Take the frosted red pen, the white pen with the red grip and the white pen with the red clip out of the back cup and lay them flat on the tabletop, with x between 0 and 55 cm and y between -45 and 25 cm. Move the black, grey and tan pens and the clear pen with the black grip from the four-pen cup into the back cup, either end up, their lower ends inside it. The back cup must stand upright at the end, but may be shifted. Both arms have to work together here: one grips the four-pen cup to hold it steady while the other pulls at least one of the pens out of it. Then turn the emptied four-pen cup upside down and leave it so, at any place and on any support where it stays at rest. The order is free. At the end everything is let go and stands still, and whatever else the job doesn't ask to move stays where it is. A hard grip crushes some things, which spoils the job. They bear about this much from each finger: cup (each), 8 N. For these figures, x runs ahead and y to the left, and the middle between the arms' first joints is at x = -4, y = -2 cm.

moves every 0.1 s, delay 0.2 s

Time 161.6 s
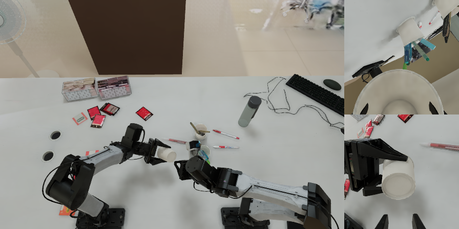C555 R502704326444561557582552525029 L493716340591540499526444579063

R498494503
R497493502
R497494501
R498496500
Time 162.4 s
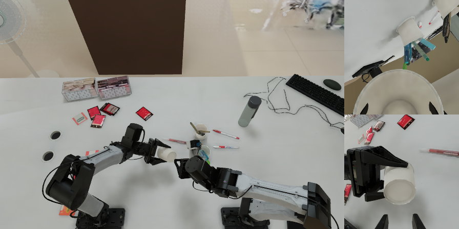C555 R502703327445558560582552524029 L493716340591540499526444579063

R492508508500500500540
R488511512500500500531
R486512514500499500511
R487510515500499501506
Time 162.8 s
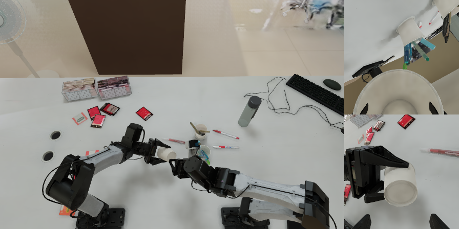C555 R500704328446559560582552524071 L493716340591540499526444579063

R488507514
R489504512
R490502510
R492502509
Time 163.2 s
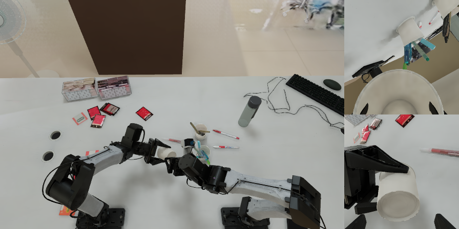C555 R497709332447560560583551523080 L493716340591540499526444579063

R493503508
R494504508
R494504508
R495503506
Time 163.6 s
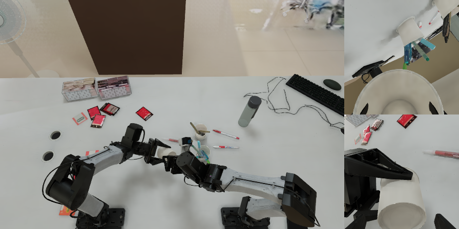C555 R495710334446559560582552524080 L493716340591540499526444579063

R497502504
R498500503
R499500502
R500501502
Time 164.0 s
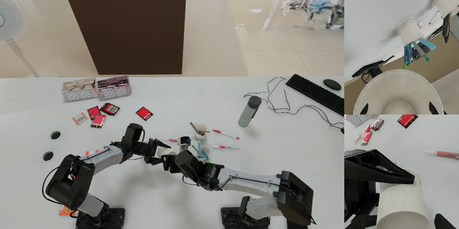C555 R493711335445558560582552524080 L493716340591540499526444579063

R500502502
R500502502
hold
hold
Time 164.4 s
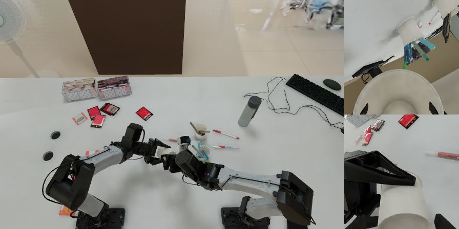C555 R493711336445558560582552524080 L493716340591540499526444579063

hold
hold
R501500500500500500495
R501500501500500500495
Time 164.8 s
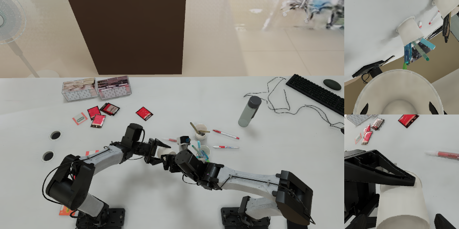C555 R493711336445559559582552525080 L493716340591540499526444579063

R501500501500500500495
R501501500500500500495
R501501500500500500495
R501501500500500500495
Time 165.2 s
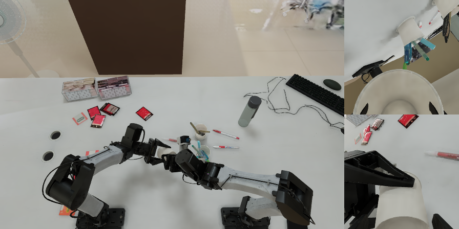C555 R493711336445559559582552525073 L493716340591540498526444579063

R501501500500500500495
R501502500500500500495
R501502500500500500495
R501502499500500500495
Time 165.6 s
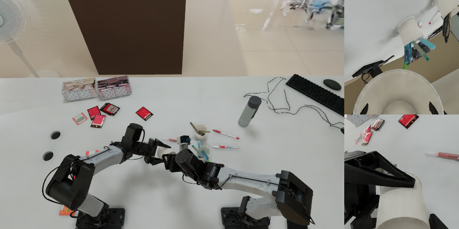C555 R493711336445558559582552525066 L493716340591540498526444579063

R502503499500500499495
R501503499500500499495
R501502499500500500495
R500502499500500500495
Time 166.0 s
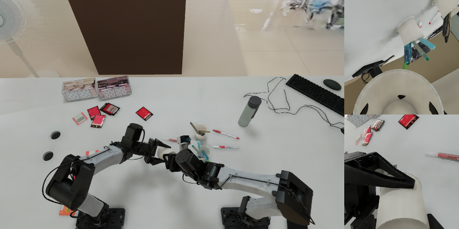C555 R493711336445558560582552525059 L493716340591540498526444579063

R500501498
hold
hold
hold
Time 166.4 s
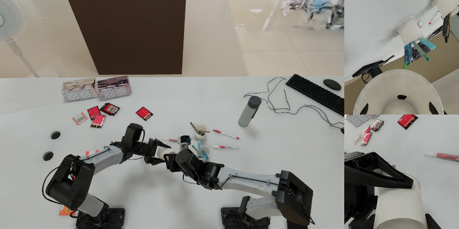C555 R494711336445558560582552525055 L493716340591540498526444579063

L500500500500500500532
L499499500500500500532
L499499500500500500518
hold
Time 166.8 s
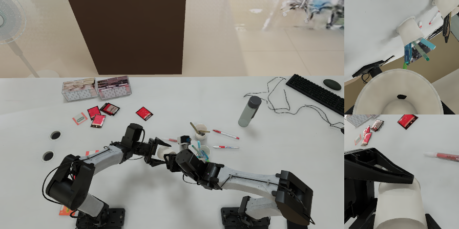C555 R494711336445558560582552525055 L493716340591540498526444579084

hold
hold
L485495501
L472490501
L471489501
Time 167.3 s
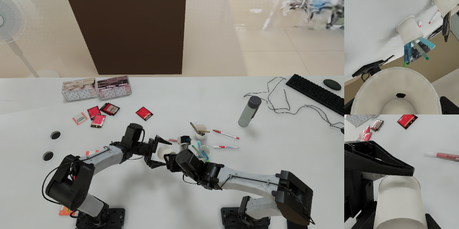C555 R494711336445558560582552525055 L493716340592540498526444579094

R501500500 L468489498
L466491493498503501500
L470495492498503501500
R504504495494500496500 L467493492498503501500
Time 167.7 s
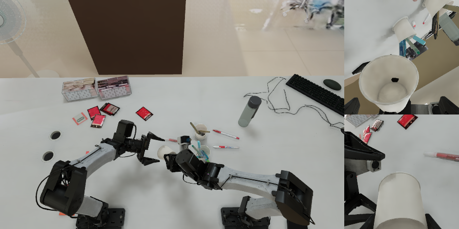C555 R494711336445558560582552525055 L484710342592540501524443578094

R507509490489500491500 L465492489498504501500
R506508490489500491500 L471493489497504501500
R505507488487500489500 L482498489497504500500
R507512485484500487500 L494506485495505500500
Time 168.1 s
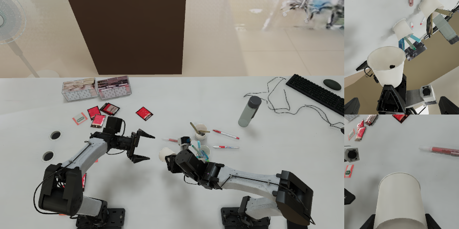C555 R495713335448564557584549522055 L473706344592540502524441578094

R509517481481500483500 L499509487494504500500
R510522479479500481500 L500509492495502500500
R513526476478499480500 L500508495496502500500
R514526475478499479500 L500508496496501500500
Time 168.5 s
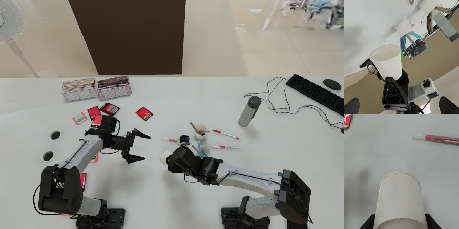C555 R497714332455575548589543516055 L470704342591541500526441577094

R515525474478499479500 L500507497496501500500
R515522474478500480500 L500504498
R516521474477500480500 L500502498
R517521473477500479500
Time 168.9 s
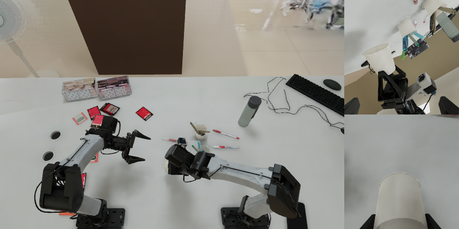C555 R499719327470590532595529509055 L470706341591540498527444578094

R516522474478500480500
R517521476480500481500
R516518479483500484500
R512515485487500488500
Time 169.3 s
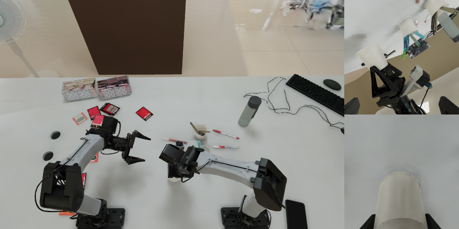C555 R502724321486598514599514505055 L470706341591540498527444579094

R509514489491500491500
R507513492494500493500
R505513494495500494500
R506514495495500494500
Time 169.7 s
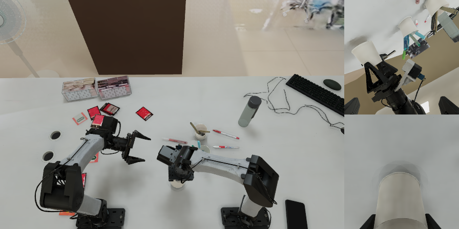C555 R504728318494600504600506505055 L470706341591540498527444579094

R506517495495500494500
R506516495496500494500
R506514495496500495500
R507512495496500495500
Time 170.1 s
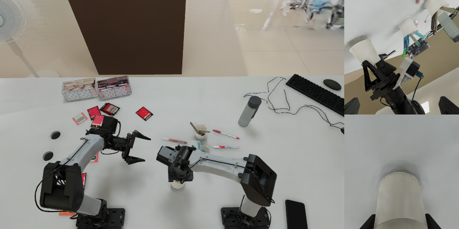C555 R504730317495600503600505505055 L470706341591540498527444579094

R507510495496500495500
R507510495496500495500
R507510495497500494500
R507509496497500495500
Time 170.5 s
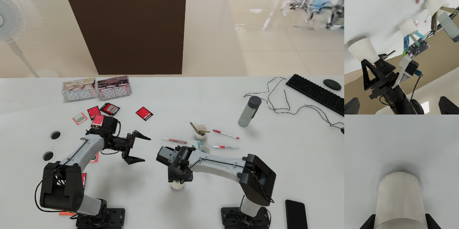C555 R503731317495600502600505505055 L470706341591540498527444579094

R506505496498500496500
R505502498
R504501497
R505501498
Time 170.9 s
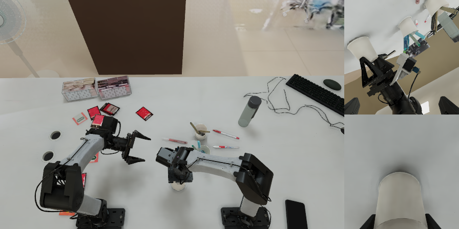C555 R504733317497600501600503505055 L470706341591540498527444579094

R505501498
R505501498
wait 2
R498500501
R498500501
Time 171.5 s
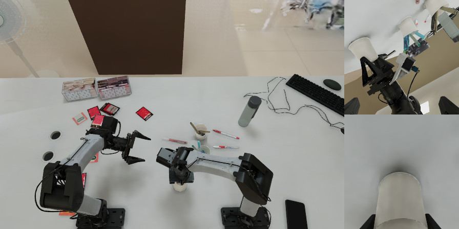C555 R506733316500600499600500505055 L470706341591540498527444579094

R498500501
R498500502
R498500502
R498500501
R498500501
R498500501
R498500502
R498500501
R498500501
R498500501500500501531
R498500502500500501531
R499500501500500500517
R500499499
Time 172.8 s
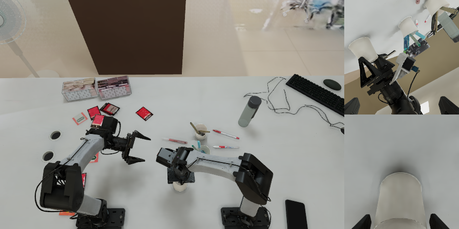C555 R505733316500600499600500505077 L470706341591540498527444579094

R501485499
R501472500
R500451500
R499434500
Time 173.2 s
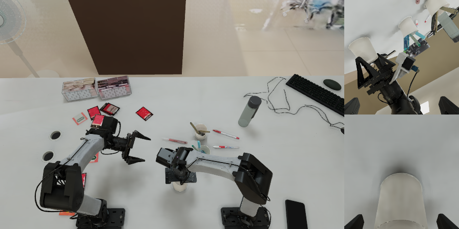C555 R505733316500600499600500505085 L470706341591540498527444579094

R503446498
R509465496
R513483493
R509489495
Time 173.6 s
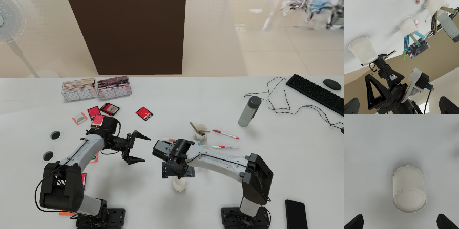C555 R502719317498600500600502505085 L470706341591540498527444579094

R505489497
R503489499
R501489500
R500490500
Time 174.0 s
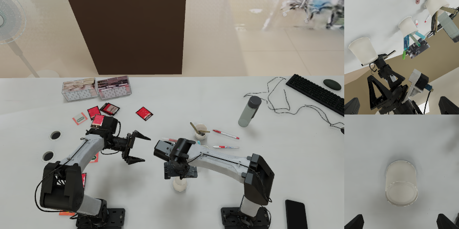C555 R505718316502600498600498505085 L470706341591540498527444579094

R498493501
R498497501
hold
hold
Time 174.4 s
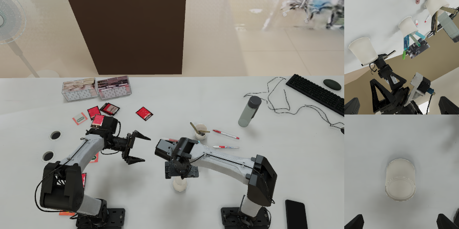C555 R505716316500600499600500505085 L470706341591540498527444579094

hold
hold
hold
hold
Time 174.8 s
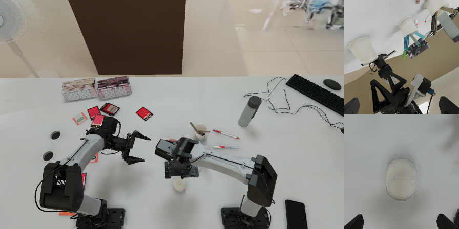C555 R505715316500600499600500505085 L470706341591540498527444579094

hold
hold
hold
hold
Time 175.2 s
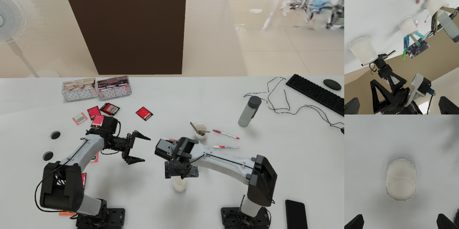C555 R505715316500600499600500505085 L470706341591540498527444579094

hold
hold
hold
hold
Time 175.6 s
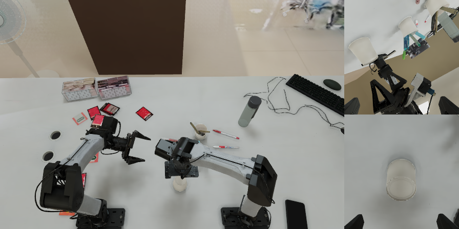C555 R505715316500600499600500505085 L470706341591540498527444579094

hold
hold
hold
hold
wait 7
done
